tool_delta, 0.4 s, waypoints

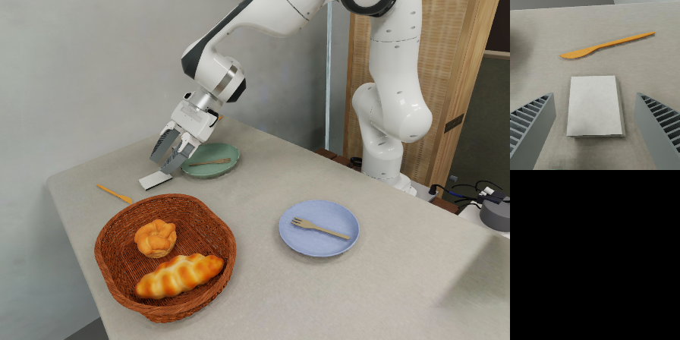R -337 462 771, -67 58 -47, -57 1 82, 85. Camera 514, -6 56 83, 99 11 0

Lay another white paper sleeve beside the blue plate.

R474500523501500497501
